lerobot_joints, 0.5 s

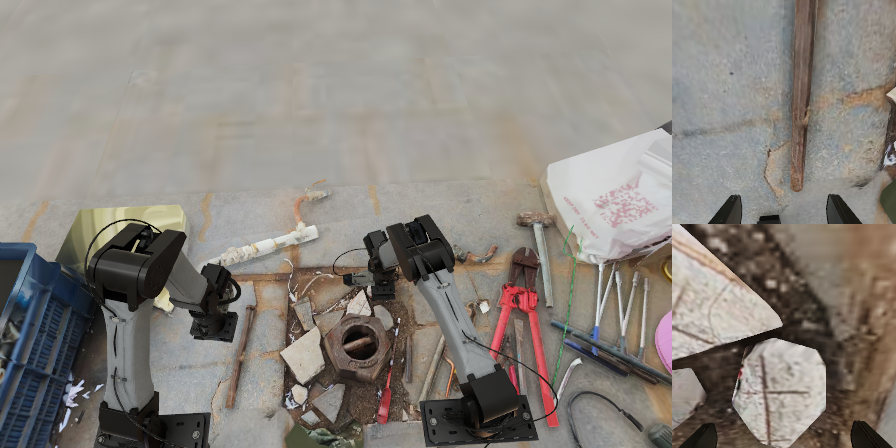R joints 16 172 99 -9 3 -74, 431 -192 27, 16 -1 -99, 99 0 16, 77. L joints -15 131 43 -3 0 -6, 252 245 158, -1 0 -100, -14 -99 0, 49. Camera -112 -46 1201, 55 -2 -83, -5 -100 -1
{"right_j1.pos": 16.3, "right_j2.pos": 171.8, "right_j3.pos": 98.9, "right_j4.pos": -8.5, "right_j5.pos": 3.1, "right_j6.pos": -73.6, "right_grip.pos": 83, "left_j1.pos": -14.8, "left_j2.pos": 131.5, "left_j3.pos": 43.5, "left_j4.pos": -2.7, "left_j5.pos": 0.1, "left_j6.pos": -6.4, "left_grip.pos": 53}

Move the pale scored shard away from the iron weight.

{"right_j1.pos": 16.5, "right_j2.pos": 177.1, "right_j3.pos": 102.7, "right_j4.pos": -6.5, "right_j5.pos": 3.1, "right_j6.pos": -73.5, "right_grip.pos": 83, "left_j1.pos": -14.8, "left_j2.pos": 131.5, "left_j3.pos": 43.5, "left_j4.pos": -2.7, "left_j5.pos": 0.1, "left_j6.pos": -6.4, "left_grip.pos": 55}
